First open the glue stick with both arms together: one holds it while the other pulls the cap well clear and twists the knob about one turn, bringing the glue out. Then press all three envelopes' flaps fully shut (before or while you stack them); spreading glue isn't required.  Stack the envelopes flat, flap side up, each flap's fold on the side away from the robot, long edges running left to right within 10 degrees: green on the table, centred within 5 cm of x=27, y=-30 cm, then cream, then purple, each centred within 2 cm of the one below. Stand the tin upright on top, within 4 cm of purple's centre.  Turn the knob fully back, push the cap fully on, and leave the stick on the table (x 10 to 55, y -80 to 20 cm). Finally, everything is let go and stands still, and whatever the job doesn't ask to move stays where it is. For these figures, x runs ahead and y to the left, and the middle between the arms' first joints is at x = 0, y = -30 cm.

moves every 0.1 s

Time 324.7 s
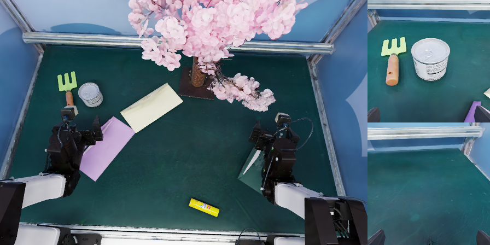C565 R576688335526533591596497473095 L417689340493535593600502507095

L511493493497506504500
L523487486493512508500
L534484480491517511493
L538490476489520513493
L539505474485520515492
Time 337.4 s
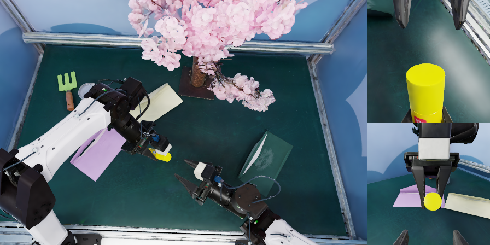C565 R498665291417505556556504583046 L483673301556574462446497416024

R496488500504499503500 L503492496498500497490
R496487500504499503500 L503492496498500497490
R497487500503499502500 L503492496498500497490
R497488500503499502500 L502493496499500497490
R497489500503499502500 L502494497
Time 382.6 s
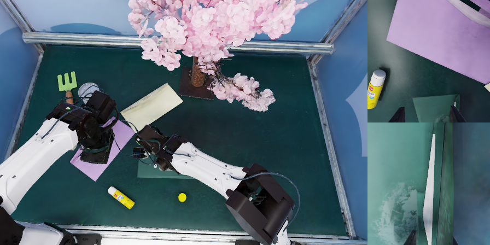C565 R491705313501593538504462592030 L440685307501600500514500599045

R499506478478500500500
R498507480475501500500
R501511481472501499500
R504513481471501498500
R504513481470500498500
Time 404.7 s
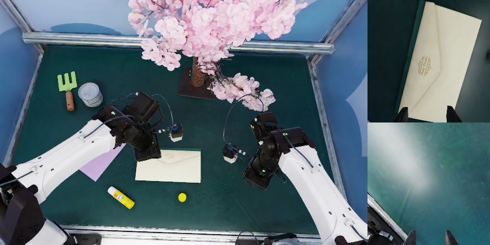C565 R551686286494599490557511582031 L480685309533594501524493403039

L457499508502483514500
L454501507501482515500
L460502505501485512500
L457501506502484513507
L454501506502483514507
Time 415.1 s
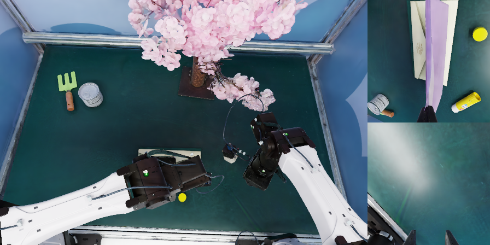C565 R551686286494599490557511582031 L489666287500593538498538407001

L504502503
L504502503
L504502503
L504502503
L504502503
L503502502
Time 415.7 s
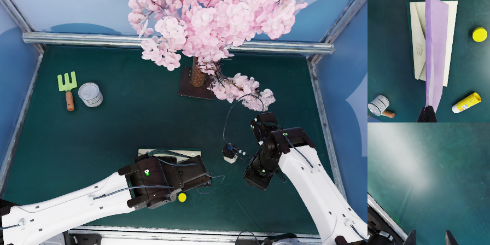C565 R551686286494599490557511582031 L489667287500593538497538407001

L502501502
L502501502
L502501502
L502501502
L502501502
L502501502
L502500502
L501500502
hold
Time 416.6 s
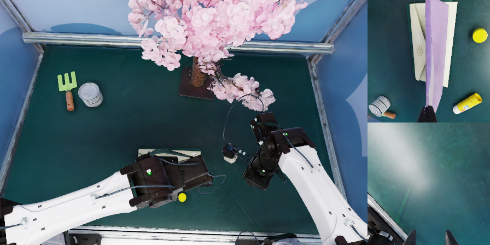C565 R551686286494599490557511582031 L490667287500593538496538407001

hold
hold
L503511495
L506522489
L504525504
L501521523
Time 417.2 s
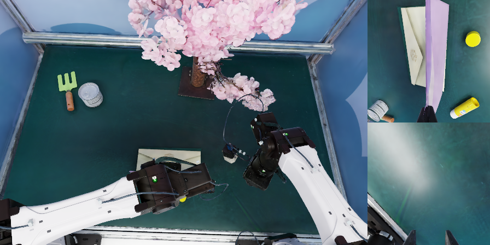C565 R551686286494599490557511582031 L492671286500593537494537407001

L500512527
L499513531
L500516531
L501516525
L500522527
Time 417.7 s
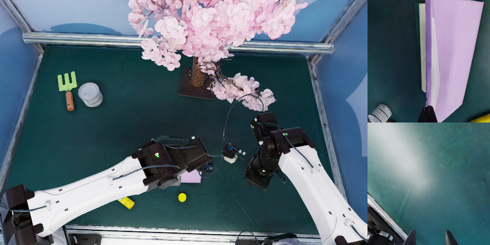C565 R551686286494599490557511582031 L492676299499592538497538408001

L501526527
L501523521
L499530521
L500533519
L500531516
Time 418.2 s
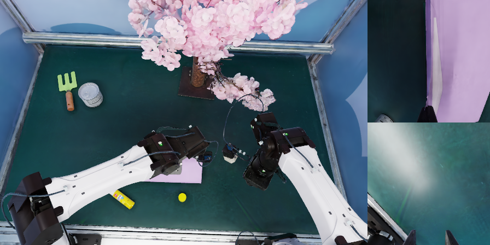C565 R551686286494599490557511582031 L492685307500592538496538408001

L499530515
L500526512
L500524510
L499523508
L498519505
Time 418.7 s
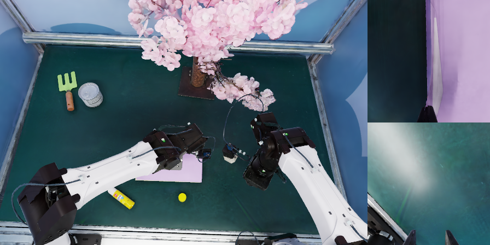C565 R551686286494599490557511582031 L493693312500592538496538408001

L498517503
L497516502
L496517502
L495518501
L495517501
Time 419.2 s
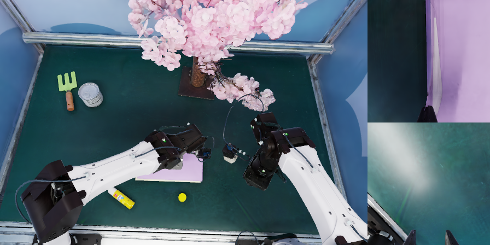C565 R551686286494599490557511582031 L494697313501592539495539408001

L496514500
L496512499
L495510499
L495510498499499502529
L494510498498499502529
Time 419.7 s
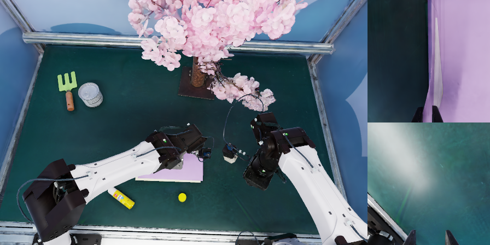C565 R551686286494599490557511582031 L494698314502592539495539408019

L494510498498499502520
L494509498
L494508498
L494508498
L494508498
L494508498
L495507498
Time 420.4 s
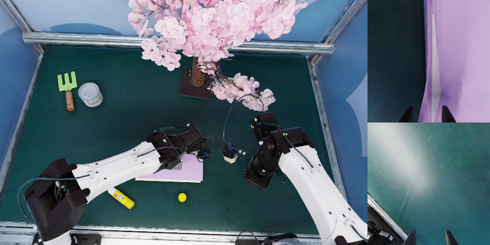C565 R551686286494599490557511582031 L493699314500592538495538408029

L497505499
L499502499
hold
hold
L496501492
L492502485498500500500
